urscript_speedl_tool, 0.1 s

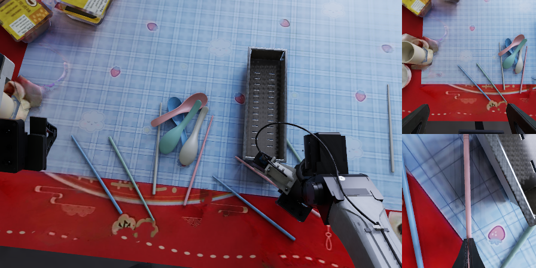R 184 727 96, -13 98 14, 60 -4 80, 3. L -266 448 147, 4 88 47, 99 2 -11, 92. Camera 754, -1 95 30, 100 1 0

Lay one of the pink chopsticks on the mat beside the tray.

speedl(in_tool([0.026, -0.001, -0.134, -0.03, 0.00, 0.01]), a=5) # right
rq_move(255) # right
speedl(in_tool([0.000, 0.000, 0.000, 0.00, 0.00, 0.00]), a=5) # left
rq_move(0) # left
